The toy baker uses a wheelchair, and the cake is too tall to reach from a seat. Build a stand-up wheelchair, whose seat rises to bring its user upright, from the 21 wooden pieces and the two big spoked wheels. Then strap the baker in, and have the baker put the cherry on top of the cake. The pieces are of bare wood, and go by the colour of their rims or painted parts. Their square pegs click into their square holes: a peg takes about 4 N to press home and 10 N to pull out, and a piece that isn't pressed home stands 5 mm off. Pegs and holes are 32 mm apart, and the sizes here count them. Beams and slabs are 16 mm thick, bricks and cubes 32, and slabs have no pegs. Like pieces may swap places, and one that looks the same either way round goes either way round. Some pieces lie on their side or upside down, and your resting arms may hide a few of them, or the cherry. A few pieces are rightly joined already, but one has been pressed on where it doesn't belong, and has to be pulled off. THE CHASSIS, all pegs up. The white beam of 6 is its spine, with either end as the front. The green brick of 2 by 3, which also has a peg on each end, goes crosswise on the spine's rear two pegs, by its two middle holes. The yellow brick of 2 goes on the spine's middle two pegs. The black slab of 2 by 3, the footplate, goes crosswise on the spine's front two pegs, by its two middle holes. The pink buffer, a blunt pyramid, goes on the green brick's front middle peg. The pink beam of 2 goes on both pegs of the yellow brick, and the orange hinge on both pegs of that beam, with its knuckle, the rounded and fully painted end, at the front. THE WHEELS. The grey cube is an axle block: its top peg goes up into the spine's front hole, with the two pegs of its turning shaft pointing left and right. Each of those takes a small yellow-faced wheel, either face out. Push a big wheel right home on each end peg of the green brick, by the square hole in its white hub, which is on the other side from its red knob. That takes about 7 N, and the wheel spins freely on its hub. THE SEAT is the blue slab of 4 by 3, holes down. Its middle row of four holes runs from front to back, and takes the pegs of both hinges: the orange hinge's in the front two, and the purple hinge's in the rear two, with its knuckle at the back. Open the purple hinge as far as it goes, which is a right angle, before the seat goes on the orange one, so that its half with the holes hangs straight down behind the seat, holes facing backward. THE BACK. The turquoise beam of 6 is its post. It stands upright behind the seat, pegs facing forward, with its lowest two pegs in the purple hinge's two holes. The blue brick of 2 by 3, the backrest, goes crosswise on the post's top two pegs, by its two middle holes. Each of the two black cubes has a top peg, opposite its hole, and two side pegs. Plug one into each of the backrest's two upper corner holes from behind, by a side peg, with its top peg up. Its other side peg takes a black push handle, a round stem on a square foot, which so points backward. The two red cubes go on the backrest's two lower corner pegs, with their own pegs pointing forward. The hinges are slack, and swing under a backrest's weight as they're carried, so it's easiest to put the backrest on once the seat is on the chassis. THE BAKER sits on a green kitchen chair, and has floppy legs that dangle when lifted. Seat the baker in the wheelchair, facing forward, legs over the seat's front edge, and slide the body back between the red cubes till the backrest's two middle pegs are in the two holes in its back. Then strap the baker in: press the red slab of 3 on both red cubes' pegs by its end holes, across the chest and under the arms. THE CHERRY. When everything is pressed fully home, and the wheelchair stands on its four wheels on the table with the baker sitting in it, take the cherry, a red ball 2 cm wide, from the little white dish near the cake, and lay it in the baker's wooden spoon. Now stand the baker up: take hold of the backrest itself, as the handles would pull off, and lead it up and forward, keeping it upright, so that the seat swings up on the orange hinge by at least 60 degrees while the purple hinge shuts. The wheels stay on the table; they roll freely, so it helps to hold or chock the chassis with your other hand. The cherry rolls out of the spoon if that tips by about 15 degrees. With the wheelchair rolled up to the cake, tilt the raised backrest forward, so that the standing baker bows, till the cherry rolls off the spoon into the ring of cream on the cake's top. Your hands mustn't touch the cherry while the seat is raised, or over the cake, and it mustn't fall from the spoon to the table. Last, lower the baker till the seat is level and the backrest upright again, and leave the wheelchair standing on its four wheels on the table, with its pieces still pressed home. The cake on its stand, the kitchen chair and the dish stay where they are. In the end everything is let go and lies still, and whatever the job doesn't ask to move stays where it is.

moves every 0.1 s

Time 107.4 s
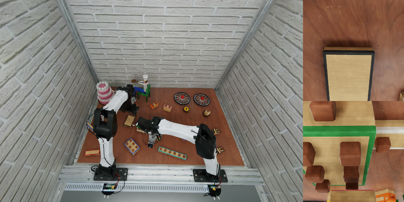C551 R515696347514587547404500528031 L466697378500600501596500471085

R501496500
R501499500
R501502500
R501502500
hold
hold
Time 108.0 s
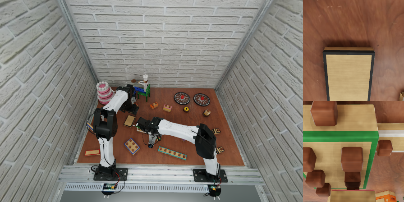C551 R515697347514587547404501528031 L466697378500600501596500471085

hold
hold
R501498500
R501498500
R500498500
R500497500
R500497500
R500497500
R500497500
R500497500
R500497500
R500497500
R500497500
R500497500
R500497500
R500497500
R500497500
R500498500
R500498500
R500498500
R500498500
R500498500
R500498500
R500499500
R500501500
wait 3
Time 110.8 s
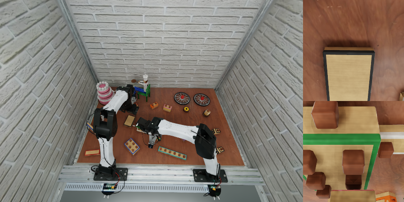C551 R515698347515587547404501528031 L466697378500600501596500471085

hold
hold
hold
R500500500
R500501500
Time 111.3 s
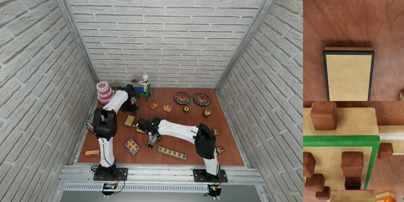C551 R515698347514587547404500528031 L466697378500600501596500471085

R500502500
R499502500
R499503500
R499503500
R500504500
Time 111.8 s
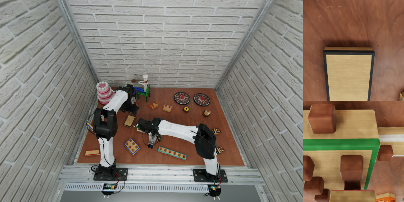C551 R515699347514587548404500528031 L466697378500600501596500471085

R500504500
R500505500
R500506500
R500507500
R500508500
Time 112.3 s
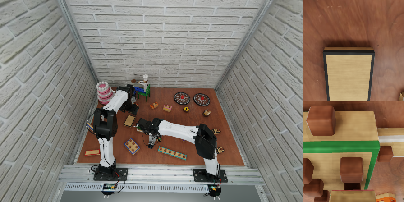C551 R515699347513587548404499528031 L466697378500600501596500471085

R500509500
R500510500
R500510500
R500510500
R501510499
R501510499
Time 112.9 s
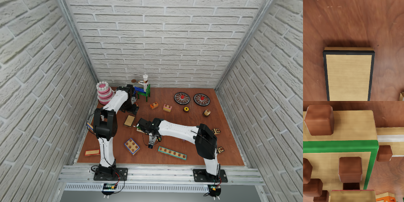C551 R515699347513587548404499528031 L466697378500600501596500471085

R501510499
R501510499
R501510500
R501510499
R501511499
R501510499
R501510499
R501510499
R501511499
R501510499
R501502500
R502493500
R502487500
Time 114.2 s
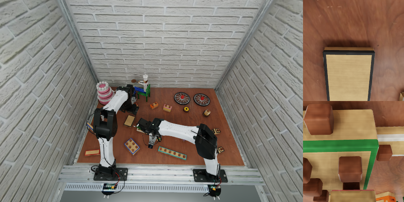C551 R515699347513587548404499528031 L466697378500600501596500471085

R502481500
R501483501
R502487500
R502495499
R502499500
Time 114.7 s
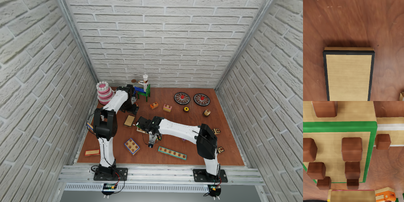C551 R515696347514587548404500528031 L466697378500600501596500471085

hold
R500502501
R500505500
R500505500
R500504500
R500502501
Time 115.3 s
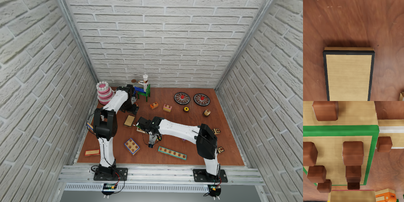C551 R515696347514587548404500528031 L466697378500600501596500471085

R500502501
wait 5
R500503500
R499504499
R499504499
R499504499
R499504499
R500504499
R500504499
R500504499
R499503499
R499503499
R500503499
R500503500
R500503500
R500503499
R499503499
R499503499
R500503500
R500503500
R500503500
R499503499
R499503499
R500503499
R500503500
R500503500
R500503500
R500503499
R500503499
R500504499
R499506499
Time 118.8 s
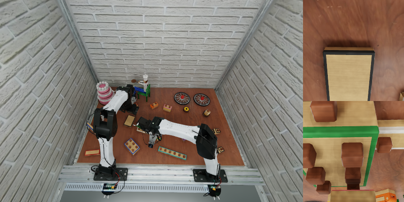C551 R516697347514587548404499529031 L466697378500600501596500471085

R499506499
R499505499
R500505500
R500505500
R501504500
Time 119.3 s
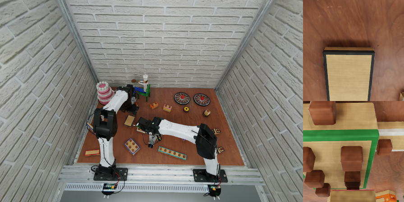C551 R515698347514587548404499529031 L466697378500600501596500471085

R500503500
R500503500
R500503500
R500502500
R500502499
R500502499
R500502500
R501502500
R500502500
R500502500
R500502499
R500502500
R501502500
R500502500
R500502500
R500502499
R500502500
R501502500
R500502500
R500502500
R500504499
R500505499
R500505499
R500504499
R500503499
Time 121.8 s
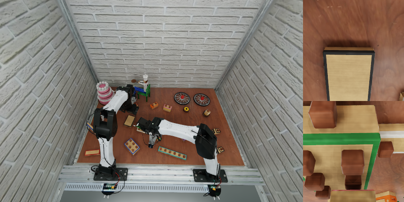C551 R516698347514587548404500529031 L466697378500600501596500471085

R500503499
R500503499
R499502499
R499502499
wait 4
R499501499
R499501499
R499502499
R499503499
R499504499
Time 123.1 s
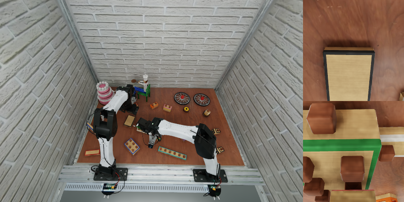C551 R515699347514587547404500529031 L466697378500600501596500471085

R499506499
R499507499
R500508499
R500510498
R500510498
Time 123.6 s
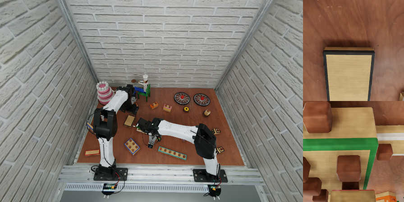C551 R515699348514586549404499529031 L466697378500600501596500471085

R501510498
R501510498
R502511497
R502511497
R502510497
R502510497
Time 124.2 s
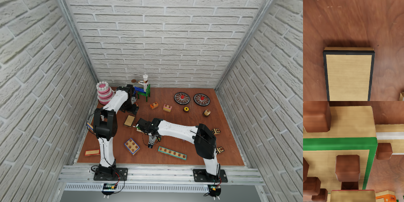C551 R515699348514586550404499529030 L466697378500600501596500471085

R502510497
R502510497
R503494498
R503478499
R503479499
R502482500
R505491499
R505493499
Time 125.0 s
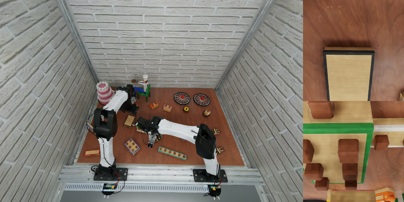C551 R515696347514587548404500528030 L466697378500600501596500471085

R503493501
R502493501
R502493501
R502492501
R502492501
R502492501
R502493501
R501492502
R501492502
R501492502
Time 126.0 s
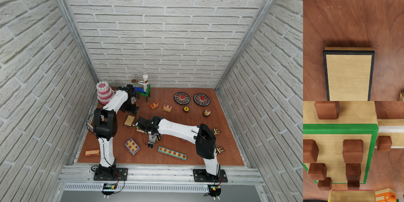C551 R515696347515587547404501528031 L466697378500600501596500471085

R500493502
R500493501
R500493501
R501493502
R501493502
R501493502
R500493502
R500493502
R500493501
R500494501
R500494501
R501497501501500500490
R501500501502501500490
hold
R501503502503501499490
R501506501504502499490
R502507502504502499490
R502506501503501498490
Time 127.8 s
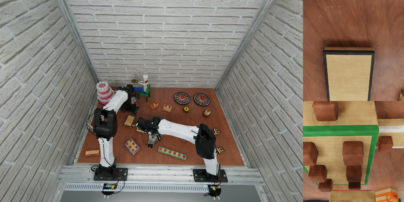C551 R516696347516586548405501530031 L466697378500600501596500471085

R500504501503500498490
R500503501503500499490
R500503501
R500503501
R500503501
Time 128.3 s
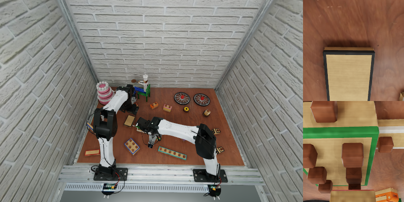C551 R516697347515586548405500530031 L466697378500600501596500471085

R500503501
R500503501
R501503501
R501503500
R501502500
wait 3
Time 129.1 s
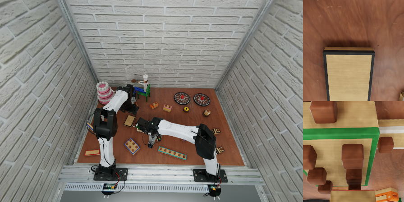C551 R516697347516586549405500530031 L466697378500600501596500471085

hold
hold
hold
hold
hold
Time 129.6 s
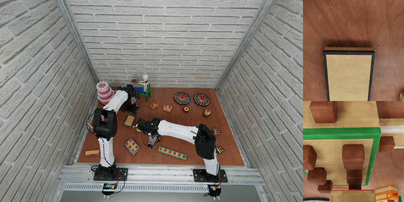C551 R516697347516585550405501530031 L466697378500600501596500471085

hold
R499503499
R499505499
R499505499
R500503499
hold
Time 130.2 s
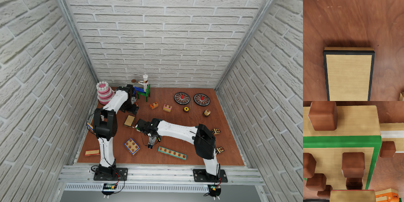C551 R516698347517585550405501530031 L466697378500600501596500471085

hold
hold
hold
R499501500
R499502499
R499502499
R499502499
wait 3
R500502500
R500503500
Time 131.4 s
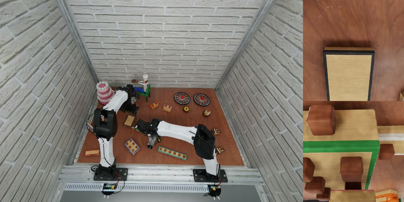C551 R515699347516585550405501530031 L466697378500600501596500471085

R500503500
R501504500
R501504499
R501506499
R501507498
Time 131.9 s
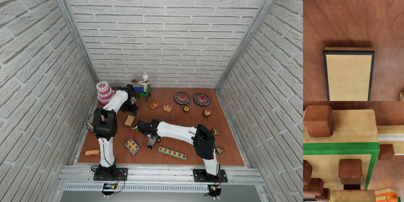C551 R515699347517584552405500530031 L466697378500600501596500471085

R502508497
R502508497497500501490
R502508496496500501490
R502508497496500501490
R502508497496500500490
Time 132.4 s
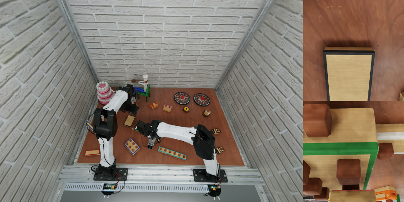C551 R515699347517583554405500530031 L466697378500600501596500471085

R502508497496500500490
R502508496495500500490
R502508496495500501490
R502508496495500501490
R502508496495500500490
R503508496495500500490
R503508495495500500490
R504507495494501501490
R504507494494501501490
R505507493494501500490
R505507493493501500490
R505506492493501500490
R506506492492501500490
R506506492492501500490
R506506492492501500490
R505506491492500500490
R505506491492500500490
R505506491492500500490
R506506492492500500490
R505506492492500500490
R505506491492500500490
R504506490492500500490
R504506490492500500490
R504506490492500500490
R505505489492500500490
R505505488491500500490
R505505488491500500490
R506505488490500500490
R506504488490500500490
R506504487490500500490
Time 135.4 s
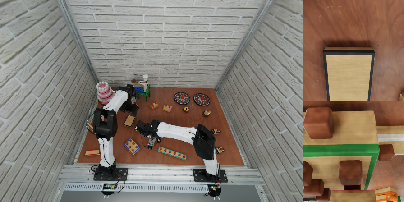C551 R515699346516584552405500530031 L466697378500600501596500471085

R506504487490500500490
R506502490492501500490
R506500494495501499490
R506500494495501499490
R507500494495501499490
R507500494495501499490
R506500494495501499490
R506500494495501499490
R506500494495501499490
R506500494495501499490
R506500494495501499490
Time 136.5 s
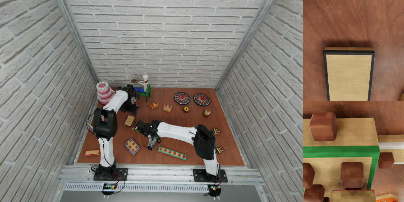C551 R515700345516586548405500530031 L466697378500600501596500471085

R506500494495501499490
R505499495496500499490
R504499496
R502498497
R502498498
R502503499502500499490
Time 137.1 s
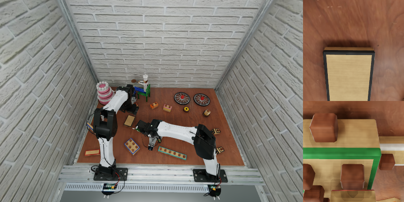C551 R516700344517587546405502531031 L466697378500600501596500471085

R502509500504500499490
R503512499503500498490
R504514498500500497490
R505516494497499496490
R506519492496499496490
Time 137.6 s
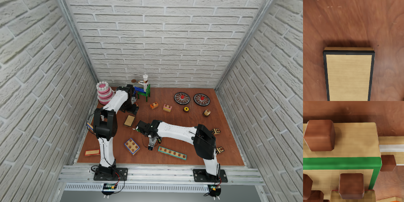C551 R516701345517586547405501532031 L466697378500600501596500471085

R506520492496499496490
R507522491495499495490
R507525489494499495490
R508527488493499494490
R508527488493499494490
R509530486492499494490
R510532485491499493490
R510533484490499493490
R510533484490499493490
R510533484490499493490
R510533484490499493490
R510533484490499493490
R510533484490499493490
R510533484490499493490
R510533484490499493490
R510533484490499493490
R510533484490499493490
R510533484490499493490
R510533484490499493490
R510533484490499493490
R508527487492499494490
R506520490495499495490
R505515493497499496490
R503509497499499497490
R503505499501499498490
R502502501502500498490
R502502500502500498514
R502503500502499498509
R502503500502499498508
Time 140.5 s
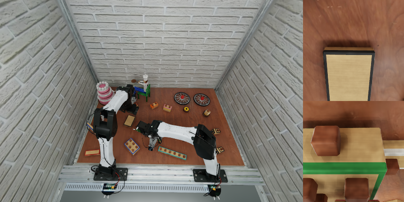C551 R517702344517587546405502532040 L466697378500600501596500471085

R500501503503499499500
R499501503503499499500
R499501503503499499500
R499501503503499499500
R498493499503499499500 L498515501500501501500
R496485494503499499500 L496530502499502501500
R495480491503499499500 L495539502499503501500
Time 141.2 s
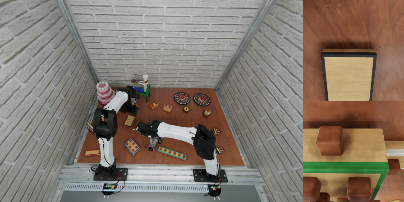C551 R517701342519587545405503532039 L466701378500600500595500470085

R491471487504503504500 L497538504
R488465486506507508500 L497537506
R488470490507513514500 L498533507
R488475496508517519500 L498530506
R489481501508519522500 L498524505
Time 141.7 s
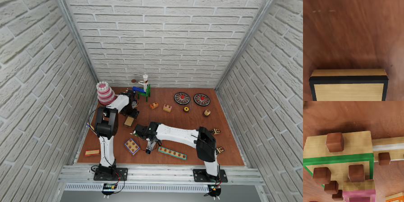C551 R516696337519588544409499541039 L466711378500600500595500468085

R488484504508520523500 L498521503
R486487504508521524500 L497516502
R483488505508521526500 L497513501
R482487505508521527500 L497511500
R481486506508521528500 L497511499
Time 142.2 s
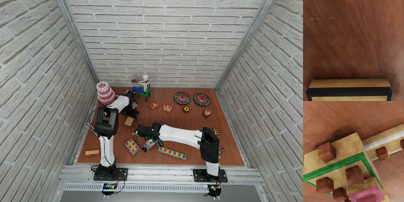C551 R516696335514589543423483562039 L466713379500600502595500468085

R479484506508522528500 L497511498
R479485506508522528500 L497511498
R479485507508522528500 L497510498
R479485506508522528500 L497507499
R478485507508521529500 L498506499
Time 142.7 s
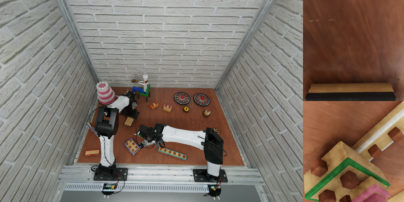C551 R515697334507590543450466580039 L466714379500600501595500468085

R476485507508521529500 L498506499
R475485507507521529500 L498506499
R474485507507522530500 L498506499
R474485507507522530500 L498506499
R475484507507521530500 L498505499
